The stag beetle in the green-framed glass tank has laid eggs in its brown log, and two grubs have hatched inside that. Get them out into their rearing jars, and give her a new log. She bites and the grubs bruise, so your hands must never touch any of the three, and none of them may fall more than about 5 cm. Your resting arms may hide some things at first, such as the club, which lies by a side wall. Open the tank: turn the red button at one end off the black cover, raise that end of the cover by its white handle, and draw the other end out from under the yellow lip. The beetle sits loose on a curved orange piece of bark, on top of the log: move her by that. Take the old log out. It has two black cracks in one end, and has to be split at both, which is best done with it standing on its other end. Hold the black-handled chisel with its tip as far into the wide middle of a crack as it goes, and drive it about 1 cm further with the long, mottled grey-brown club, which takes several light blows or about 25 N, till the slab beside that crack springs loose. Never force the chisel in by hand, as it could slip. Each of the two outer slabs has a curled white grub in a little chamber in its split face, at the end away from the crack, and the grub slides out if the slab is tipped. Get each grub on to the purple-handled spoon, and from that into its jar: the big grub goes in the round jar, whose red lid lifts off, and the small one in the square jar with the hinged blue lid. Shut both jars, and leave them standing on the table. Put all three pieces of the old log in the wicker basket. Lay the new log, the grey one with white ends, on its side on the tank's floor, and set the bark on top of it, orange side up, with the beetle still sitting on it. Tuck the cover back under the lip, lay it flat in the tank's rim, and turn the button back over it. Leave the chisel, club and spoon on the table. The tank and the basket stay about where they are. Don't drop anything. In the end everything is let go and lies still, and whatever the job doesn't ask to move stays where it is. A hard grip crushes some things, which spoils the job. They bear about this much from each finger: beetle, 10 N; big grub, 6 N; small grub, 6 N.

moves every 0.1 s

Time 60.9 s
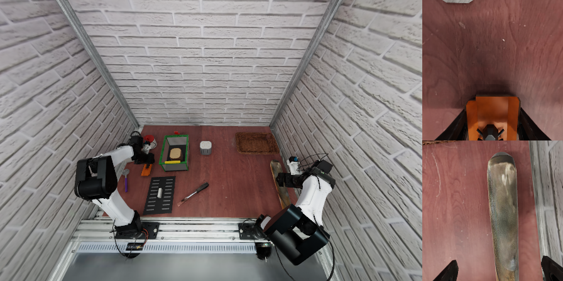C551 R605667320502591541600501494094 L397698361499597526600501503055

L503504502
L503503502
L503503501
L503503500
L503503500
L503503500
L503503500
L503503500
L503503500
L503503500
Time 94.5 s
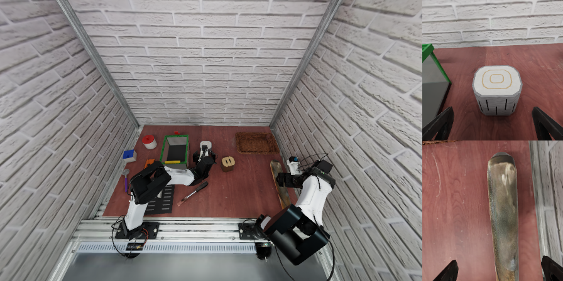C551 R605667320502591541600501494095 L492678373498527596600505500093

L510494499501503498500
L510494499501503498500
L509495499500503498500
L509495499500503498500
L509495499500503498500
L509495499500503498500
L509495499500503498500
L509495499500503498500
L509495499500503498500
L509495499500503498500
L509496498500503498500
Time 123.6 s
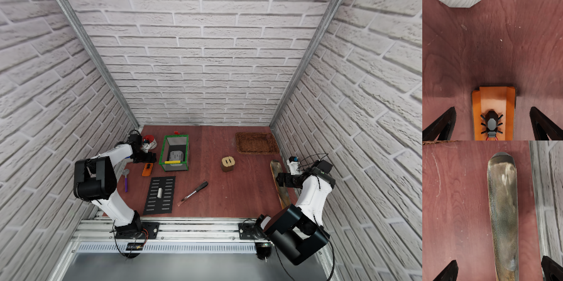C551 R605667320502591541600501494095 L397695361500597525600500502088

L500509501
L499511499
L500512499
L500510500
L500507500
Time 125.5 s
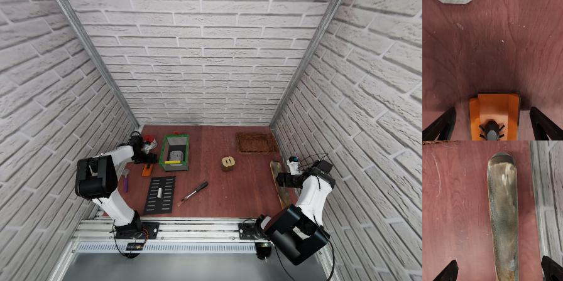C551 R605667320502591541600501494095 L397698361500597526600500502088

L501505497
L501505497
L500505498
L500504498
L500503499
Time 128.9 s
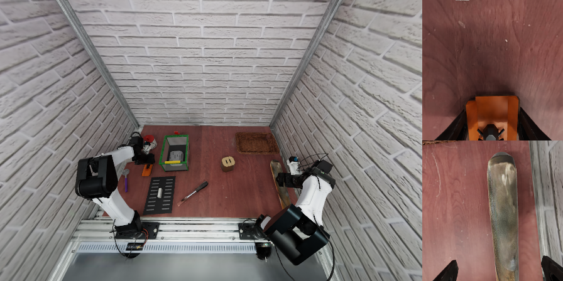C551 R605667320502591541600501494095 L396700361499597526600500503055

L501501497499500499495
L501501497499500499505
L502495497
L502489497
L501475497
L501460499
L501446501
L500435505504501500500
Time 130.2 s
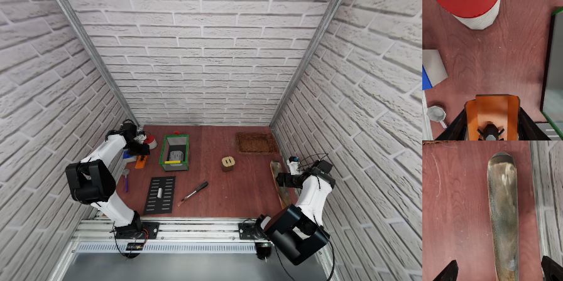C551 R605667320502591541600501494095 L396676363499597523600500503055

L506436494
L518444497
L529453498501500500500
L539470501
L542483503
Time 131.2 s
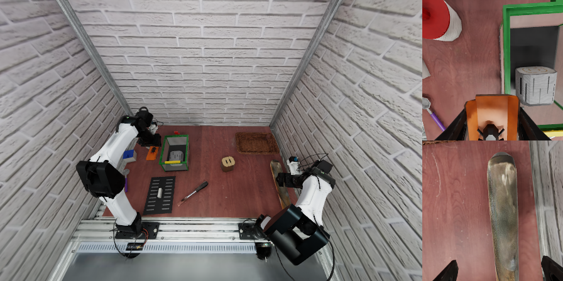C551 R605667320502591541600501494095 L418658367500597523600499501055

L529490510503496501500
L521490510503496501500
L526492510503496501500
L529491510502496501500
L522490510503496501500
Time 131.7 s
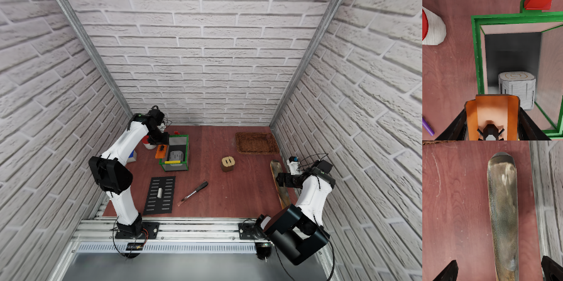C551 R605667320502591541600501494095 L431659371500597523600500502055

L524491509503496501500
L521492506502496501500
L521490508503496501500
L514490506502497501500
L511494504502497501500
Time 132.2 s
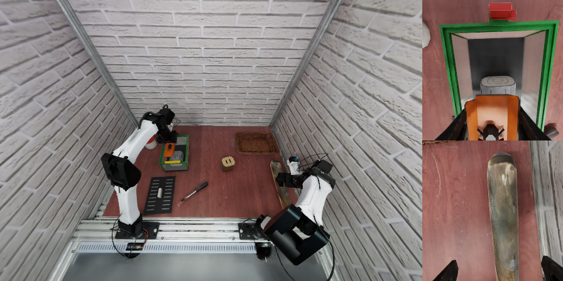C551 R605667320502591541600501494095 L441659374500597523600499503055

L507496504502497501500
L507497504502497501500
L508497505502498501500
L506494505503498501500
L502495504503498501500
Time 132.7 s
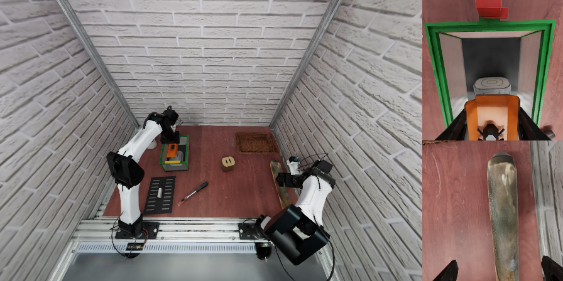C551 R605667320502591541600501494095 L444661374499598522600500504055

L499496503504498501500
L499499503504498501500
L499500503503499501500
L499494503504499501500
L499489504505499500500
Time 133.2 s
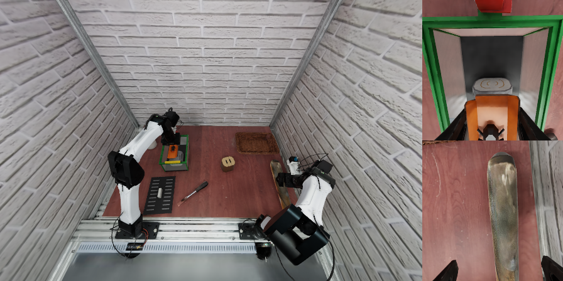C551 R605667320502591541600501494095 L444665374498598521600501505055

L499489504505499500500
L499489502505499501500
L499488502505499501500
L499488502504499500500
L499486502505499500500
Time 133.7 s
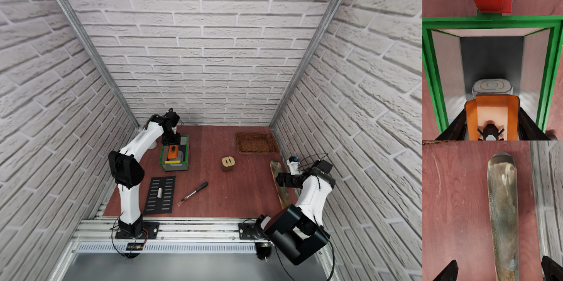C551 R605667320502591541600501494095 L444665374498598521600501505055

L499486502505499500500
L499486502505499500500
L499486502504499500500
L499486502504499500500
L499486502504499500500
L499486502504500500500
L498493503503500500500
L498500505501500499500
L498508505
L498515505499500499500
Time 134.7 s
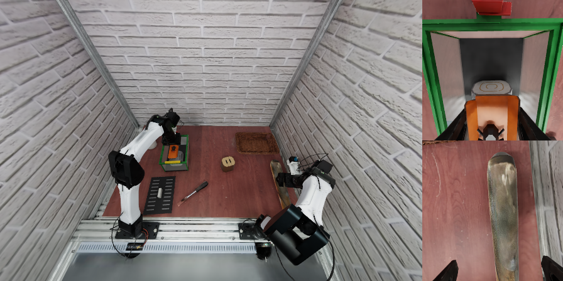C551 R605667320502591541600501494095 L444667375498598521600501506055

L500520503
L500517503
L500515503
L500511504
L500505506503500498500
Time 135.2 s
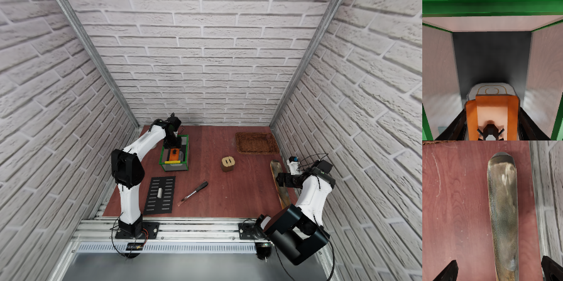C551 R605667320502591541600501494095 L444674374497598518600502505055

L500504505503500498500
L500502504502500498500
L500500504503500498500
L500500505503500498500
L499500503
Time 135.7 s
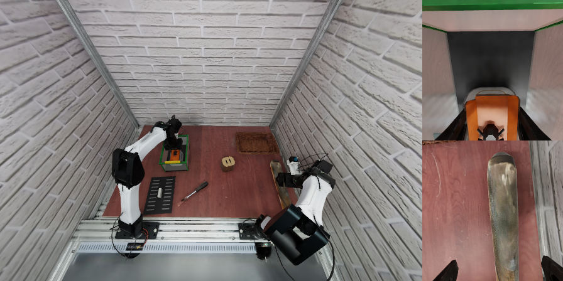C551 R605667320502591541600501494095 L444678374498598519600501505055

L499495504
L499494503
L499494503
L499494502
L498494502
L498494502
L498494502
L499494501
L498494501
L498494501
L498494501
L498494501
L498494501
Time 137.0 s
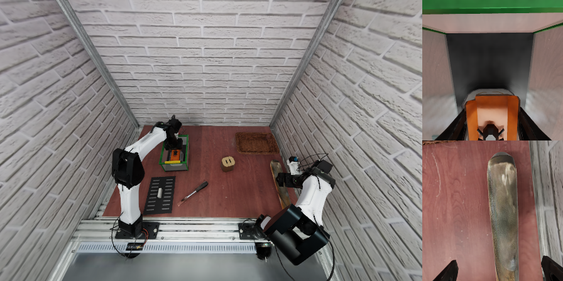C551 R605667320502591541600501494095 L444679375498598520600500506055

L498494501
L499494501
L499494501
L499495501
L500495501
L500494501
L500496501
L500498500
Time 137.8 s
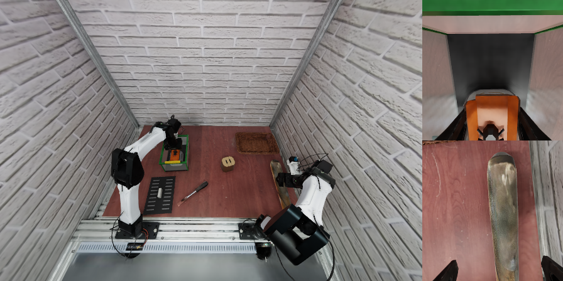C551 R605667320502591541600501494095 L444679375499598520600500506055

L500500500
L499501501
hold
hold
hold
hold
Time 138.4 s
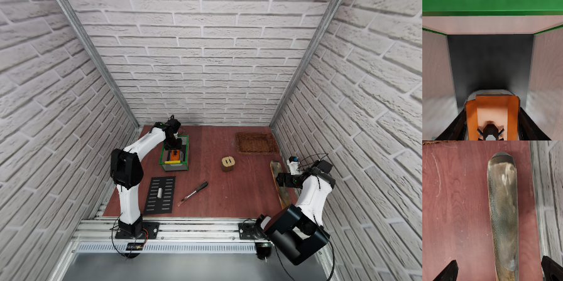C551 R605667320502591541600501494095 L444679375499598521600499505055

L500500500500500500531
L500500500500500500531
L500499500500500500519
L501498500
L502496500
L502494500
L502492500
L502490500
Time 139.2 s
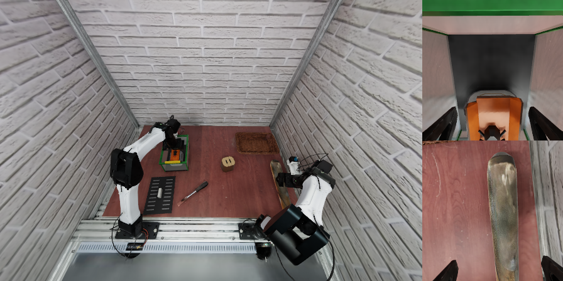C551 R605667320502591541600501494095 L443679375499598521600500506085

L502476500
L502463500
L502452501
L501453497500500500500
L498461486497505501500
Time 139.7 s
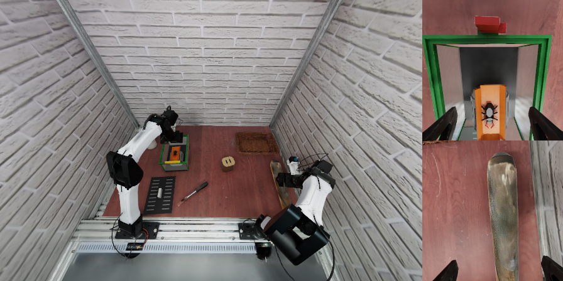C551 R605667320502591541600501494095 L444662378502596528600497505085

L496471477494509502500
L493486466493517501500
L492489460496522500500
L491491456498526498500
L494488461502528497500
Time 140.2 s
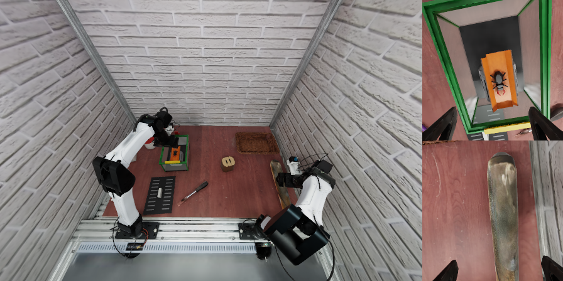C551 R605667320502591541600501494095 L439658364505598519599498485085

L497489468504530495500
L498493469503531495500
L498495469503531495500
L498495468503531496500
L499495467503531495500
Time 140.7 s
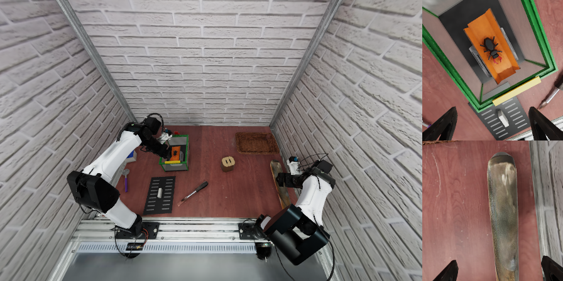C551 R605667320502591541600501494095 L435657350516597516588493453085

L499494466503531495500
L498495465502532495500
L498496463501532495500
L498500461501532495500
L498503458500532495500
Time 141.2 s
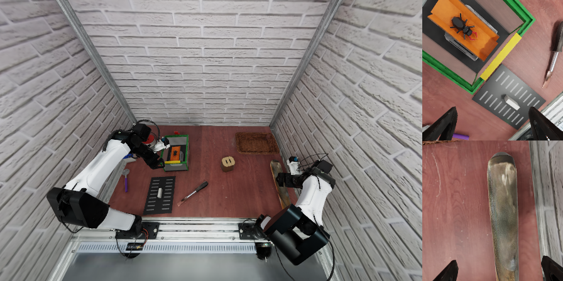C551 R605667320502591541600501494095 L431657337525596513566492425085

L497508457501532495500
L498511457502532494500
L498518459503530493500
L499522462504529492500
L502518473504523493500
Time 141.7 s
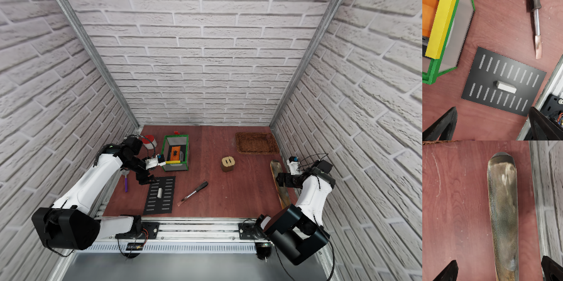C551 R605667320502591541600501494095 L427665321532595504538491408085

L503521478505521492500
L504524481507520491500
L502527479507519491500
L504517486506515493500
L505512493506513493500
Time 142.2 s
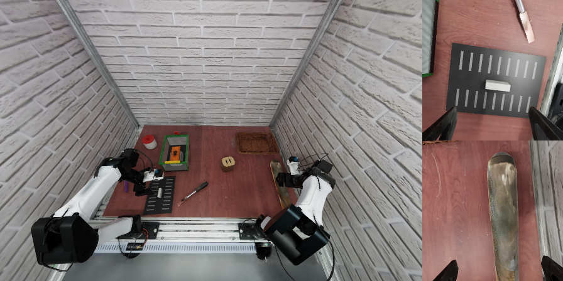C551 R605667320502591541600501494095 L425675313538593502520494402085

L506511495506511493500
L505514492504510494500
L505512492503509494500
L505508495503507494500
L506504497502505495500
